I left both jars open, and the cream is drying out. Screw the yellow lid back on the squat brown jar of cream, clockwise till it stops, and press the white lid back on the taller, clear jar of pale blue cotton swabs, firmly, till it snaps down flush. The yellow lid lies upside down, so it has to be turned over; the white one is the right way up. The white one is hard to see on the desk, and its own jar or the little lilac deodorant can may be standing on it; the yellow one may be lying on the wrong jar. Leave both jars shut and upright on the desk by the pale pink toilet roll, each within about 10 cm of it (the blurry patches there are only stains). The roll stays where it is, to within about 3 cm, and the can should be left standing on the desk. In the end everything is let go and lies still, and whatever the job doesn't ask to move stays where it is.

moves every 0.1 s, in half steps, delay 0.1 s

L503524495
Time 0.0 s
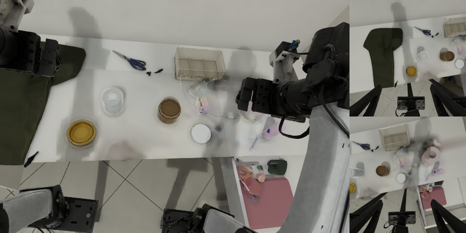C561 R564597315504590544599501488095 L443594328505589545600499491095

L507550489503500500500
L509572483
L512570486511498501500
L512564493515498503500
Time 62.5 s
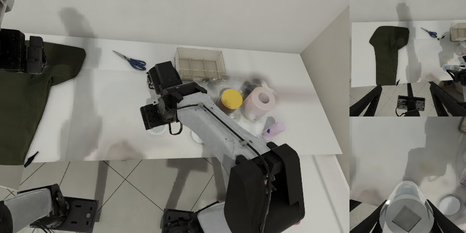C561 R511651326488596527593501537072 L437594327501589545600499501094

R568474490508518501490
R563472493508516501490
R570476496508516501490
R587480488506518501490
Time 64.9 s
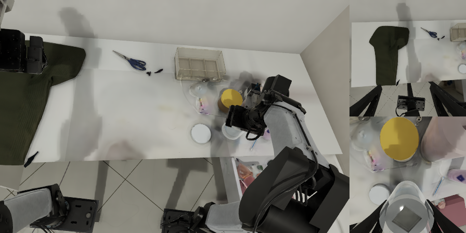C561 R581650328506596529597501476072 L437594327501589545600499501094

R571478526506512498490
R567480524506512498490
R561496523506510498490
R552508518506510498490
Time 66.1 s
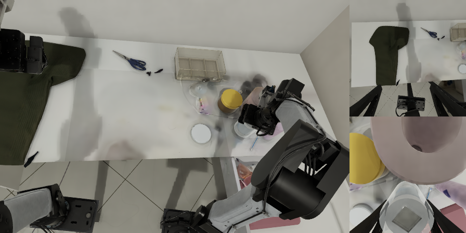C561 R594658333510595528594501466072 L437594327501589545600499501094

R508504504
R508504504
R507504502
R507500502
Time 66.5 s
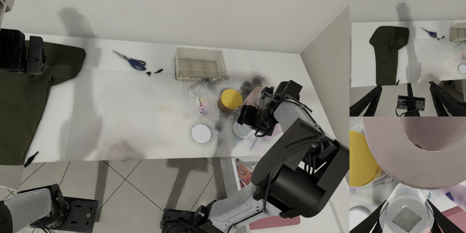C561 R595659333510595529594500466072 L437594327501589545600499501094

R507498499504500499523
R506498498503500500523
R506498498503500500521
R504496499
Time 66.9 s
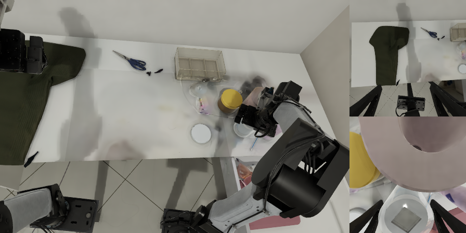C561 R595660333511595530594500466093 L437594327501589545600499501094

R501496502
R498496501
R498496501
R500496500
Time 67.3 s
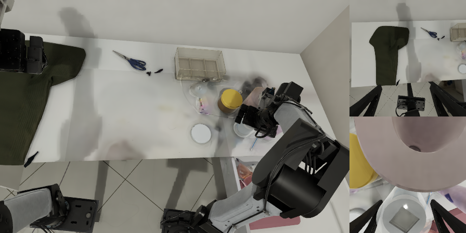C561 R595660333510595531594501465093 L437594327501589545600499501094

hold
R500496500
R500496500
R500496500
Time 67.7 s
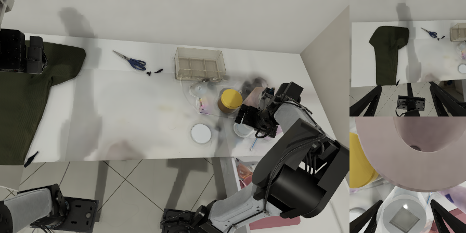C561 R595660333510595531594501466093 L437594327501589545600499501094

R500496500
R501494502
R501494502
R501494502
R501494502
R501496502
R501496502
R501496502
R500478500
R498462497
R496442495
R498428497
R481424492494498502500
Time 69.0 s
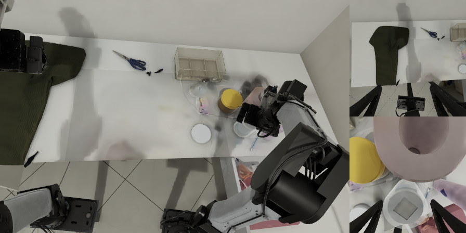C561 R595653333511594532594501466093 L437594327501589545600499501094

R462428484488496504500
R434454478479494506500
R410480476475492507500
R399500472471492508500
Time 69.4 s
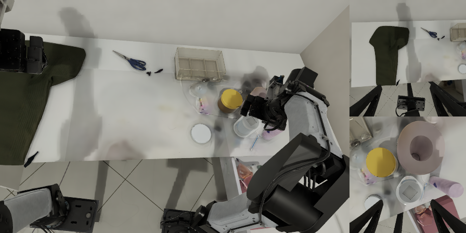C561 R588643333509595530596501471093 L437594327501589545600499501094

R432504475477498506500
R439502474475500504500
R435500475477500503500
R417498479474496503500
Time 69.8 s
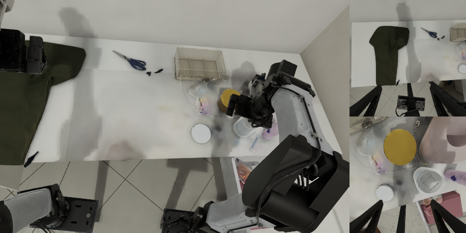C561 R577644330504598521597501475093 L437594327501589545600499501094

R438496483481498502500
R444498480481500502500
R450502481480502500500
R445502482480500500500
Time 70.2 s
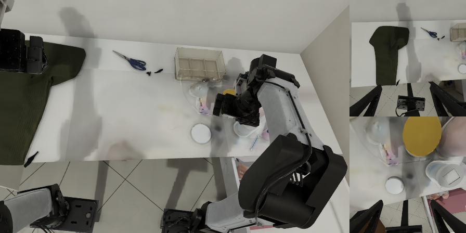C561 R565644328500599512598502480094 L437594327501589545600499501094

R448504485481500502500
R463508486483502501500
R472514487482504499500
R476518489484502500500
